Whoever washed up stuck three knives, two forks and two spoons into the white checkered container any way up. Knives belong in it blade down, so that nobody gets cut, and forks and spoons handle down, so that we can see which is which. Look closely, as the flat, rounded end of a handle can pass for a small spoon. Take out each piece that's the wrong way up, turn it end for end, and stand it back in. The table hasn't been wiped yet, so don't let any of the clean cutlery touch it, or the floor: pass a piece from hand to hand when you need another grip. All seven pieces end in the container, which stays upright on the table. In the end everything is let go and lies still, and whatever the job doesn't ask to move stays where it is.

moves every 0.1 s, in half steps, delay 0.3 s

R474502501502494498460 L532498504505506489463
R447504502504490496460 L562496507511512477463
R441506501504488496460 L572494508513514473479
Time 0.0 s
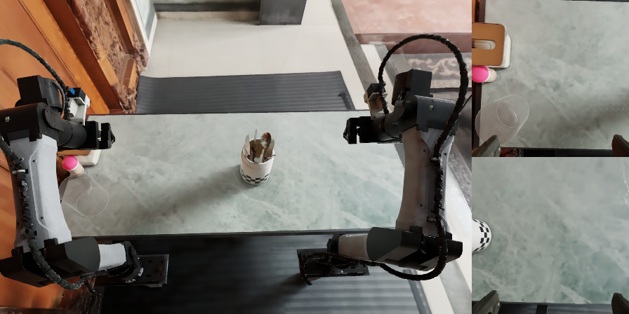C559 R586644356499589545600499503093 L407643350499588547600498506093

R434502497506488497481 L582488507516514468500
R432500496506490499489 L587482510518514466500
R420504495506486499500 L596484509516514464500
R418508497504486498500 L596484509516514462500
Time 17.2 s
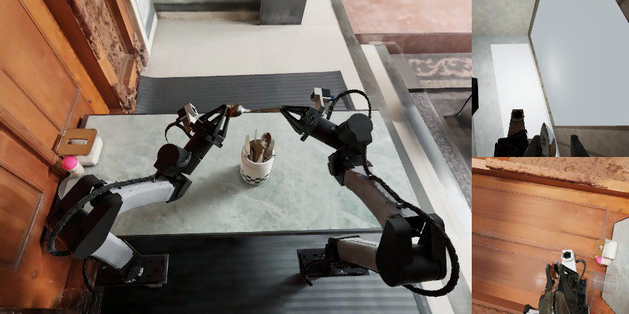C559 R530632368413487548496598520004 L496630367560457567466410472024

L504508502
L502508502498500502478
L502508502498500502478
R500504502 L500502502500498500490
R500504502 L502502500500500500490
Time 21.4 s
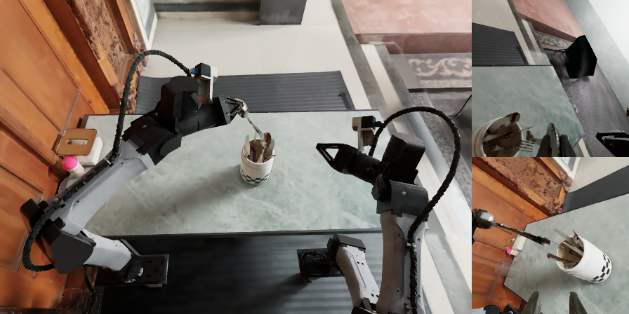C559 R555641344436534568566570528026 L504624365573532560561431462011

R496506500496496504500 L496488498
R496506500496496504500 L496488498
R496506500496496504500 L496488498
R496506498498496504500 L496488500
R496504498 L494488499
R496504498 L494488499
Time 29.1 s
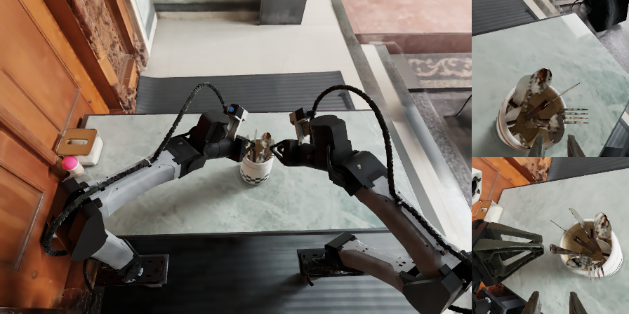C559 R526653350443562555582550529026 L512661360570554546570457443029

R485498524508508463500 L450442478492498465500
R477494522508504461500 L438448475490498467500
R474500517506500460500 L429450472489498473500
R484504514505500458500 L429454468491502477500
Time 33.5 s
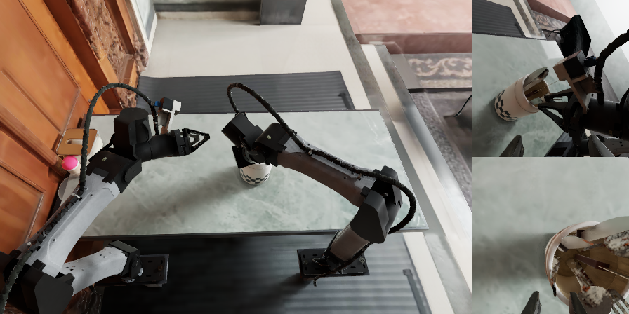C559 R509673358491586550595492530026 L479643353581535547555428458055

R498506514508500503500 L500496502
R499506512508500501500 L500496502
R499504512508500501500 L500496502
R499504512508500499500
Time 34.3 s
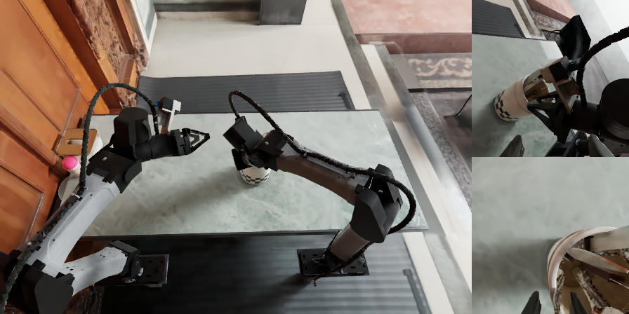C559 R508679360488585551595495530026 L479643353581535547555428458055

R503486506506500497500
R503486506506500497500
R504486504506500497500
R504486504506500497500
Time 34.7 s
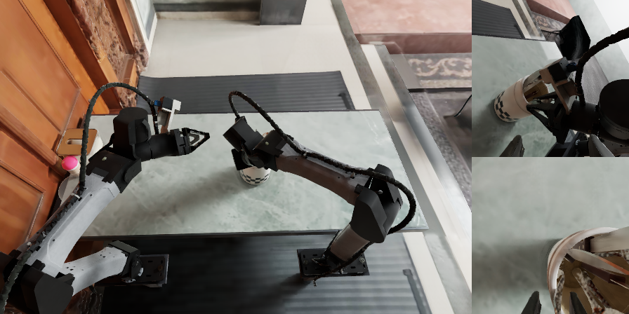C559 R508679360488585552595495530026 L479642353581534547555428458055

R503486506506500497500
R503486506506500497500
R503486506506500497500
R503486506506500497500
R503486506506500497500
R503488506506502497500
R504488504506502499500
R502488504
R502488504
R502490502
R500490502
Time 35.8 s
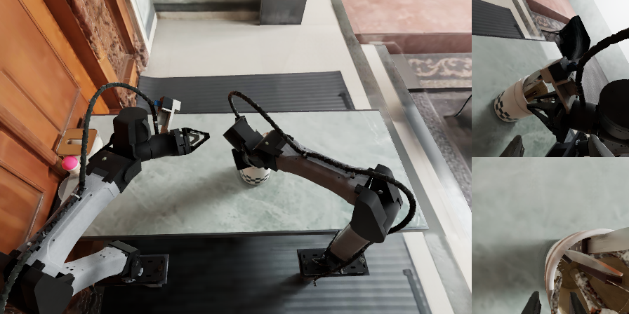C559 R509679361489584553595494529026 L479642353581534547555428458055

R500490502
R502490502
R502490504
R500490502
R500490502
R500490502
R502490504
R500490504
R500490502
R500490502
R500490502
R500490502
R500490502
R500490502
R500490502
R500490502
R500492502
R500494500
R500496500
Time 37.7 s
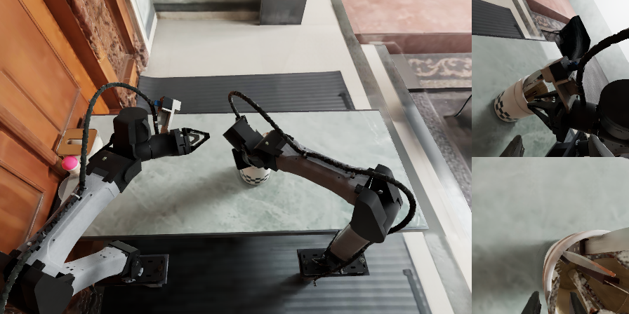C559 R509678361490584553595493529026 L479642353581534547555428458055

hold
hold
hold
R500496500500500500483
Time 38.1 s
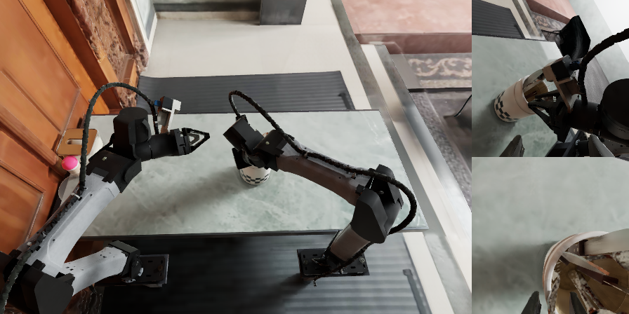C559 R509678361490584554596493529026 L479642353581534547555428458055

R500496500500500500483
R500498498500500500489
R500500498
R502502498500500498493
R500504498500500498494
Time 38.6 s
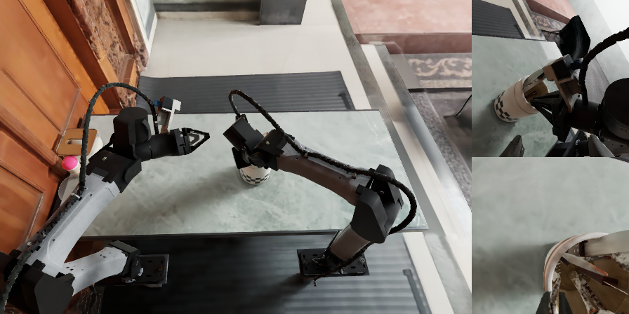C559 R509677361490583554596493529008 L479642353581534547555428458055

R500504498
R500504496
R500504496
R506498499491488507496
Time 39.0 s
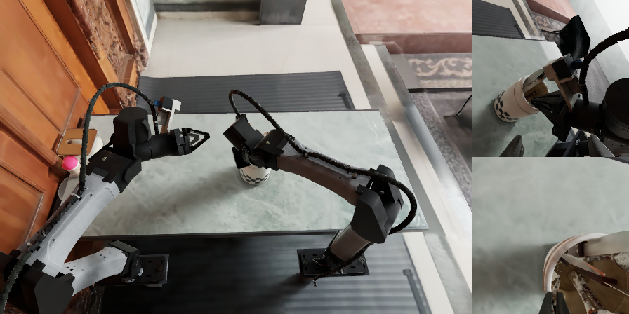C559 R509677361490583555596493528005 L479642353581534547555428458055

R512490499486476517496
R520480500480470520496
R524476499478468520496
R515486494476466515496
R507492493476464515496
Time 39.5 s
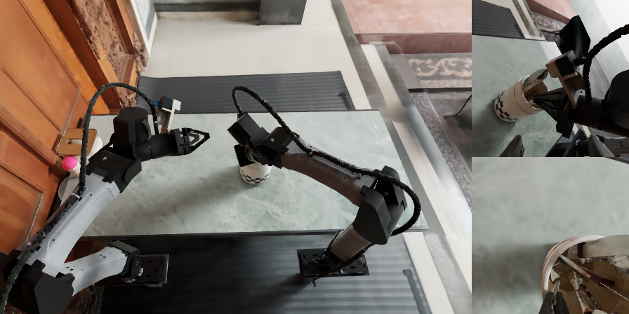C559 R511675363485584552595497532005 L479642353581534547555428458055

R503490494476466515496
R504488496476468515496
R500482498478472516496
R498484498478476514496
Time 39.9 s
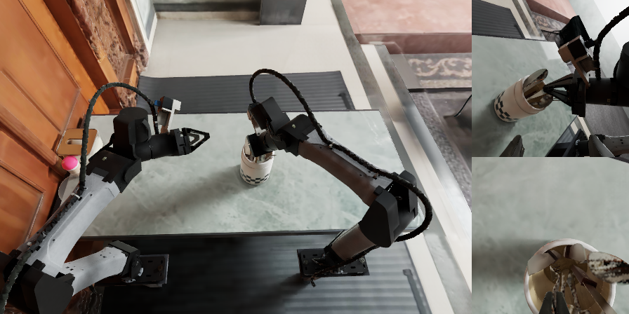C559 R517671365473586543591507541005 L479642353581534547555428458055

R498484496479482512496
R499480494479486510496
R497472492481494510496
R497468492481500510496
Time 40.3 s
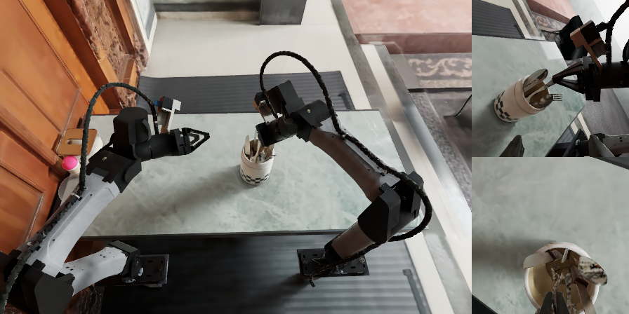C559 R519663368463585537586516548005 L479642353581534547555428458055

R499468488485504504496
R502466486490510501496
R504464484492512503496
R506460483494516503496
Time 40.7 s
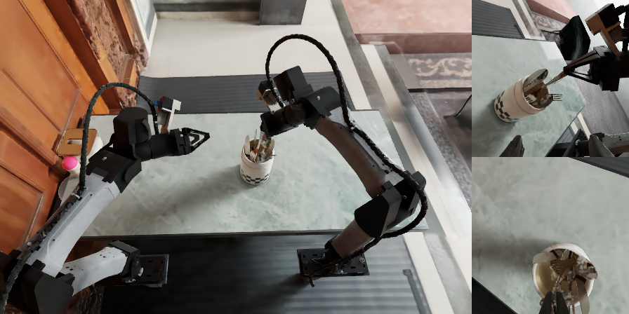C559 R520654369459584535585521549005 L479642353581534547555428458055

R512448483495518509496
R518438484496522514496
R516452486496518514496
R516446480496514522496
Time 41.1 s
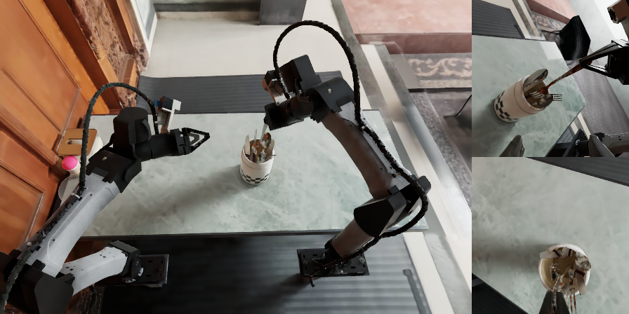C559 R522645369460583539588522543005 L479642353581534547555428458055

R519440476492512531496
R514446479493508529496
R512448485496506536496
R511454491498502538496
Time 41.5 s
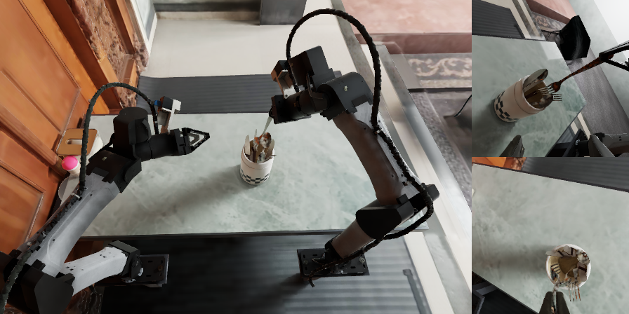C559 R525635367458579544589527536005 L479642353581534547555428458055

R519462496495502542496
R518466498495498544496
R514472500495496548496
R510472499496494552496
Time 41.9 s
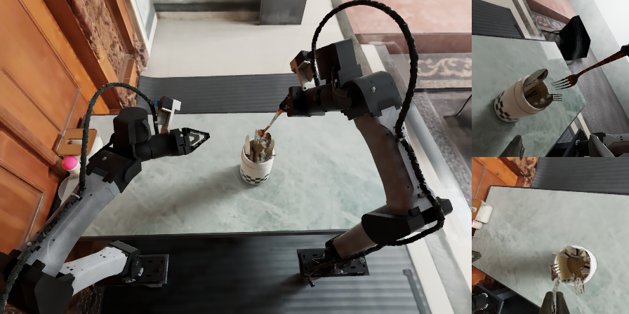C559 R531626365451572549587539530005 L479642353581534547555428458055

R506474499497492558496 L490488501498500486500
R502472500499490562496 L482476502495500471500
R496476504501488566496 L480474502493500459500
R489476505503486567496 L487478494489502452500
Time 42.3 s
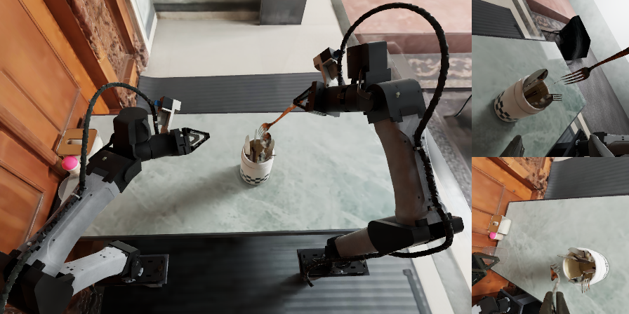C559 R538622365441562551579556524005 L479642353581534547555428458055

R483482506503486567496 L499480490488504448500
R481482506505486565496 L505476491490504447500
R477486505507486565496 L510478497490500445500
R477488505507486565496 L509480505490496445500
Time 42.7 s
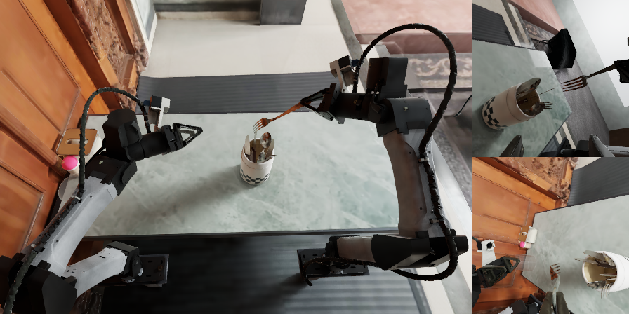C559 R542622365427545551561576520005 L476640355585521549542417463055

R470490503507484563496 L511476505490494443500
R464490500509484561496 L511476505490494443500
R465496510509490561496 L512476501490494443500
R466500516509496561496 L508472503491492441500
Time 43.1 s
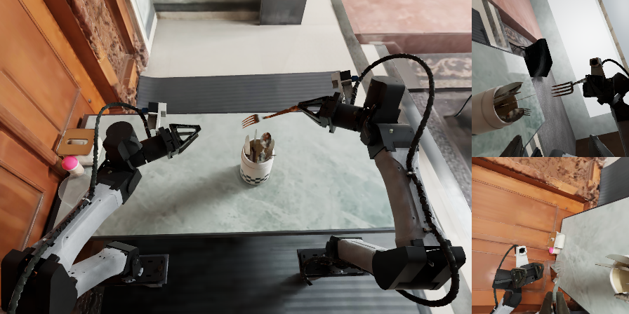C559 R540626366417524551537592517005 L476640356587503549521407469055

R464498512511496560496 L506470503491492441500
R465500508512498558496 L504470504491492439500
R470500503510498551496 L504472504491492441500
R474492497513500544496 L502472504492490445500
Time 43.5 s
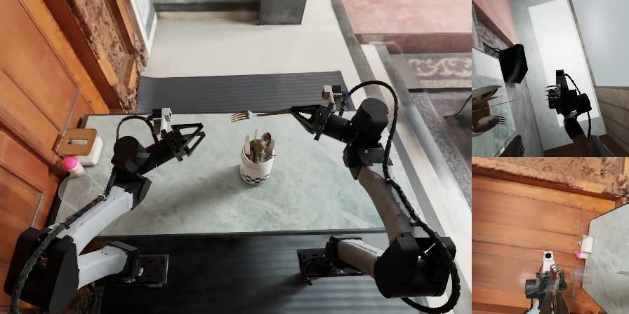C559 R536632368414501550510598514005 L480639357585485550497403476055

R487478492517500526496 L511462511495490453500
R493478489517498514496 L514454518500492464500
R499484490512498503496 L512458519501492474500
R497498492506496501496 L514464522502492484500
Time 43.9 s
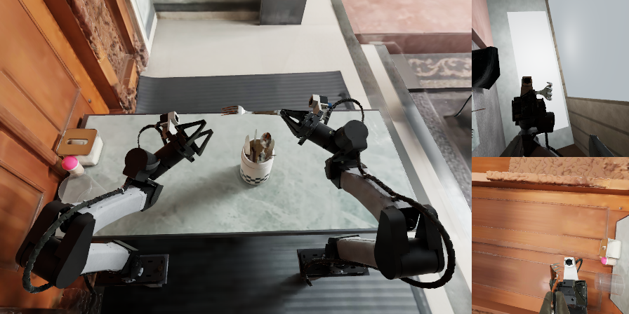C559 R531636370415483551488598513005 L483637358579468553474405481055

R496504496 L516478520499492492500
R496504496 L520492522496494498500
R496504496 L518502522494494501500
R496504496 L516510522492494503500
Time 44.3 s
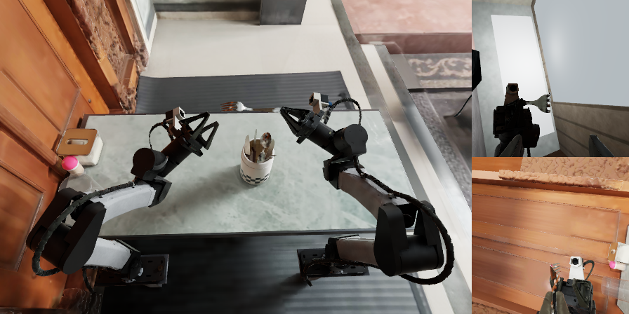C559 R530633369416478550485597518005 L487632360574459553465409479055

R496504496 L518514520491494505500
R496506496 L518516520491494505500
R496508498 L511514513494496503500
R498510498 L504512504496498504500
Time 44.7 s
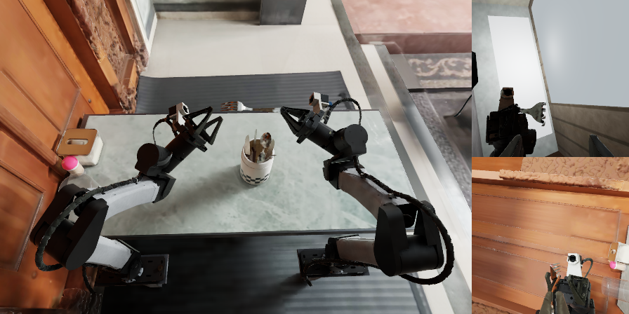C559 R530633369416477550485597519005 L489629362573458554464409479055

R498510500 L500512502
R498512500 L500510502
R498512500 L502510500
R498512500 L502510500
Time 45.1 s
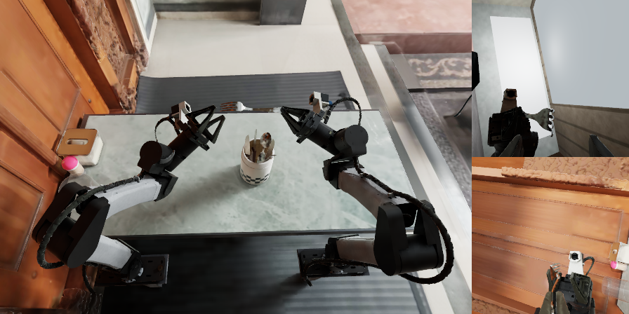C559 R530632369416476549484597520004 L490630363573459554464409480055

R498512500 L502510500
R498512500 L502510500
R498512500 L502510500
R498512502 L502510500
R500512502 L500510500
R500510502 L500508500
R500508500 L498506500
R500506500 L498504500
R500506500 L498504500
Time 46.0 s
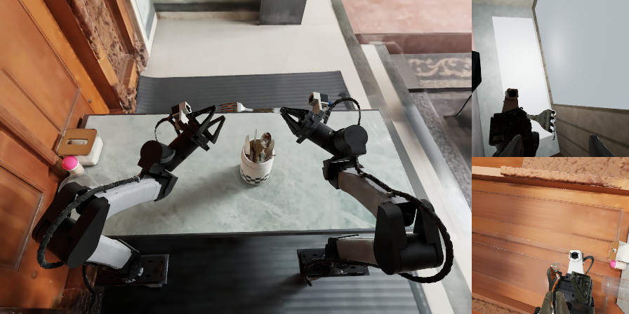C559 R530633369416477548485597520004 L491630364574460555465408480055

R500506500 L498504500
R500506500
R500504500
L498504498
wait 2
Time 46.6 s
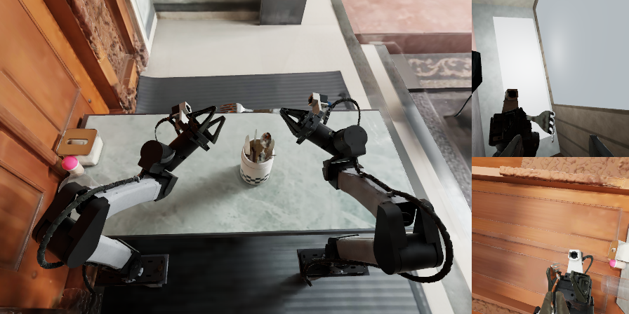C559 R530634369415477548485597519004 L491631364574461555466408481055

hold
L506492505506496497500
L515480512513494495500
L522480517513496495492
L524478523510496497492
L520480520508496497486
L516482518506498499490
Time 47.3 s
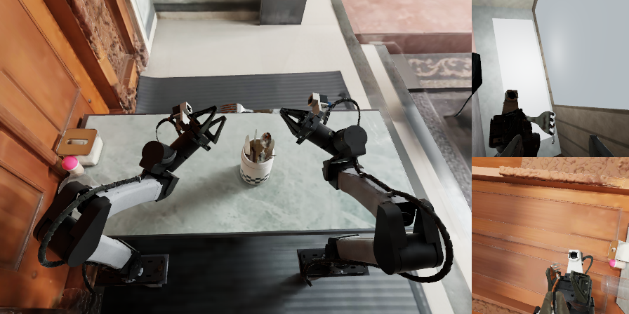C559 R530634369415477548485597519004 L492631364573460555466408479054

L511490511504500498486
L505494507502502498490
L504496504502502498466
L504496504502502498470
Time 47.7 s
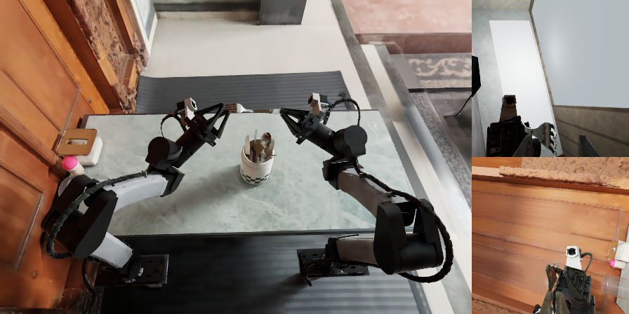C559 R530634369415477548485597519004 L495629367572458555466409476037

L504498502502502498489
L504496502
L504496502
L502496504
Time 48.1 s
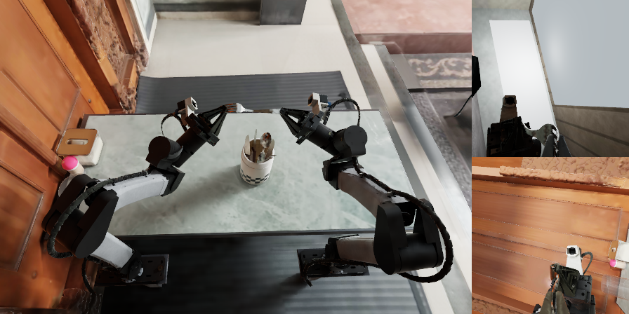C559 R530634369415477548485597519004 L495629367573458555466409476004

R500502500500502500523 L502494504
R500502500500502500523 L502494502
R500502500500502500517 L504496502
L504496502
L504496502
L504496502
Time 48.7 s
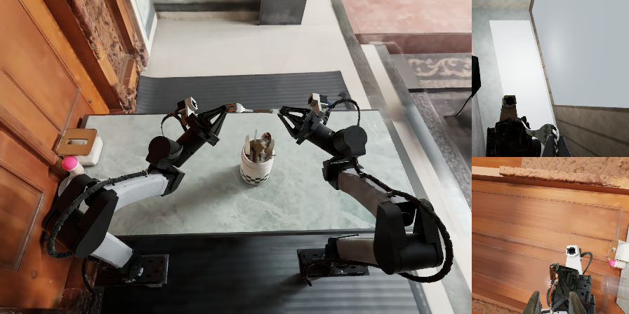C559 R530634368415477548485597519025 L495629367573458555466409476004

R522504482502500500500 L502494502
R544510463502498498500 L502494502
R552510454 L500488500
R552506452507498489500 L493484491497494512497
R542512450506496479500 L485484486489486525497
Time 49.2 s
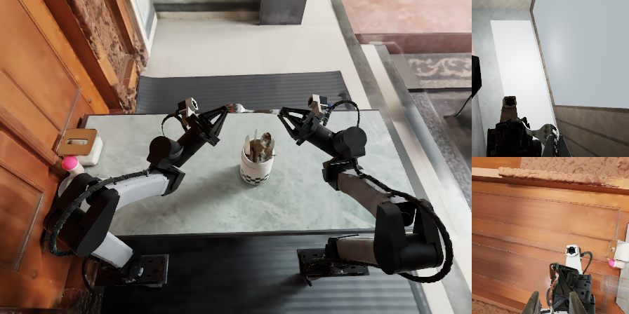C559 R531636368416478549485597518026 L495630367573459555466409477004

R538510452508500465500 L481466476486480537497
R533510457509504455500 L475456471485478541497
R527516461506504448500 L482474478478476548497
R526520467504506446500 L487498486472476551497
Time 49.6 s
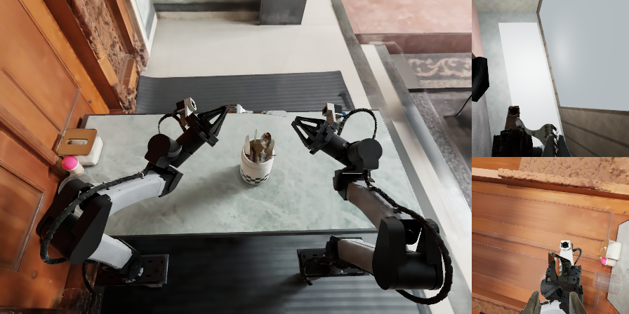C559 R540637362416481551491597521026 L494628366573465558472406478004

R529532475498512445500 L491522491467474557497
R533542480494516447500 L491532493467474557497
R531546473494516447500 L494540495467474559497
R532544467496516445500 L494542497467474559497
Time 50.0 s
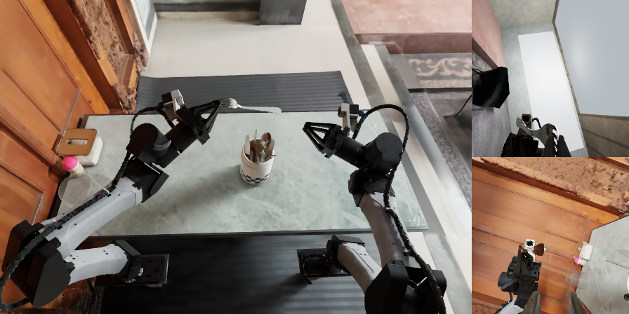C559 R546635356417496556516594530026 L491617360572479566491403479004

R531538457498514443500 L496540496469474557497
R529532453500512444500 L496540500471472557497
R522524462499508458500 L494544503477478546497
R518522462498506468500 L492546503479478542497
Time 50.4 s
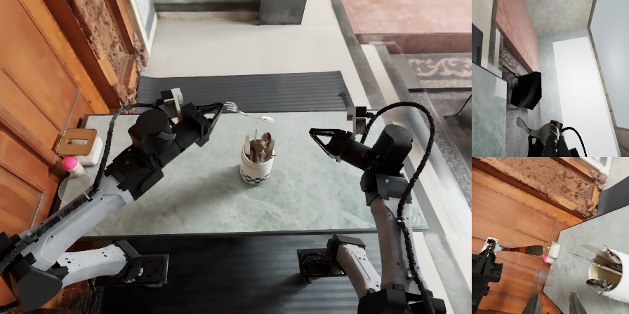C559 R550639353424516563542586528026 L493617358567505574516402492004

R516518466497506473500 L492542503482480536497
R516508466499506478500 L498528502486482533497
R511498473502504484500 L496516502491488525497
R504492482501500494500 L492514503492488519497
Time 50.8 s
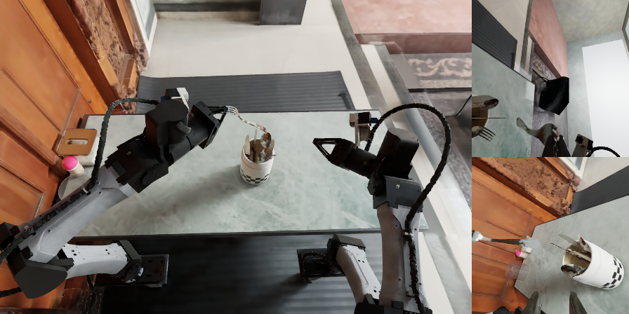C559 R553642348432531567561575527026 L495621358558526577536407504004

R497490490500496502500 L494512503492488517497
R493488495499494506500 L502512502492488515497
R493486495499494508500 L504510500492490513497
R493484495501494508500 L498504502495492506497
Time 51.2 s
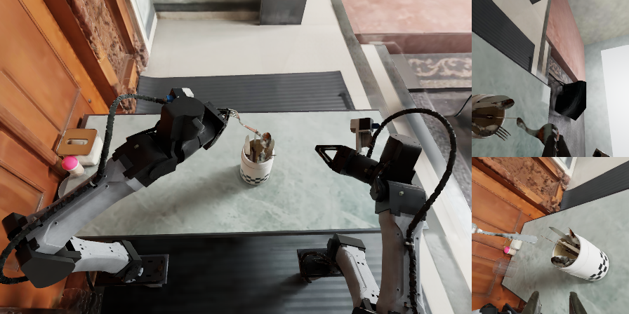C559 R555644344436536568567569526026 L496623358551536578546412511004

R493484493501494506500 L494496501500496500497
R493484495501496506500 L492492501
R494484495501496506500 L494490501
R494484495501496506500 L494490499
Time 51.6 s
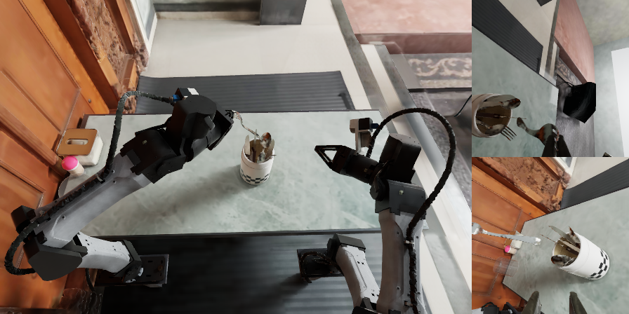C559 R555644345436536567567570526026 L498625358547540578550415514004

R494484495501496506500 L494490499
R494484495501496506500 L494490501
R494484495501496506500 L494490501
R494484495501496506500 L494492499
R494484495501496506500 L494490499
R494484495501496506500 L494490499
R494486495501496506500 L494490499
R496488498 L494490499
R498490498 L494490499
R500492500 L494490499
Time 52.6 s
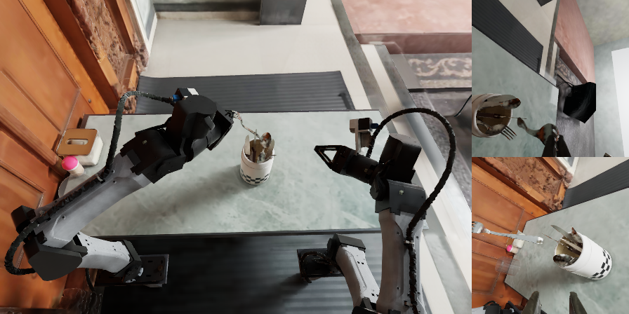C559 R554644344434535567565571527026 L498625358547541578550415514004

R500494500 L494490499
R500494498 L494492499
R500496498 L496492500
R500496500 L496492500
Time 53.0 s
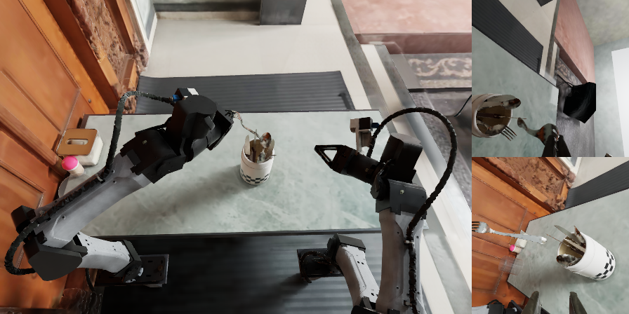C559 R554643344433534566564572528026 L498625358547540579550415514004

R498496498 L496492500
R498496500 L496492500
R498496500 L496492500
R500496500 L496492500
R500496500 L496492500
R500496500 L498492498
R500496500 L498492498
R498496500 L498494498
R498496498 L498494500
R498496500 L498494500
L498496500
L498496500
R500496500 L498496500
R500496500 L500496500
R500496500 L500496500
R500496500
R500496500 L500496500
L500496500
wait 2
L506518503495496511497
L512542503489490523497
L519564508484488532497
L527594509479488540497
L527614511477488546497
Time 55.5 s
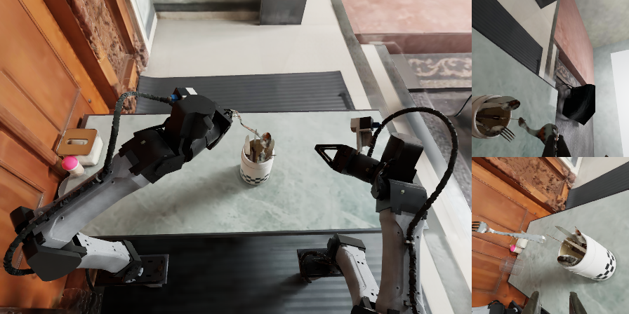C559 R554642344433534566564572528026 L497623358545540580550415514004

L525616511477488546497
L523610511479488544497
L521606508481490540497
L517602508484490538497
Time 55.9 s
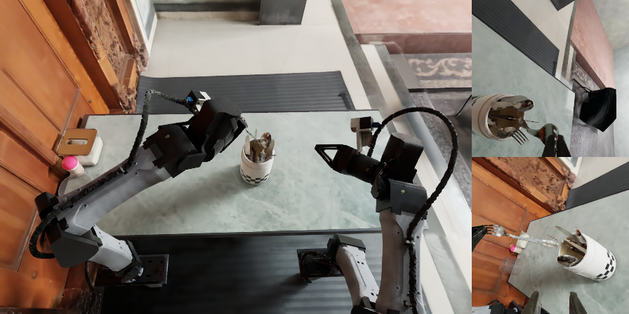C559 R554642344433534566564572528026 L503633359535551578561424522004

L517598506484490534497
L517594506484490532497
L516592504486490531497
L512594501487488529497
